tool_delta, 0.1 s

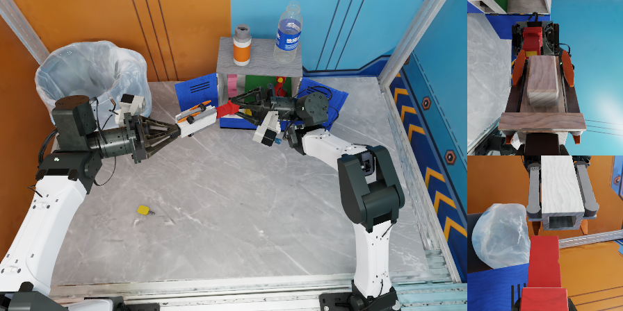R 4 590 453, -98 -17 -4, 16 -98 10, 28. L -132 544 344, 93 17 32, 16 -99 5, 22. Camera 860, 0 88 47, 100 0 0

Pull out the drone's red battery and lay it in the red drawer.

R500511495500503496497 L502496502500499499497
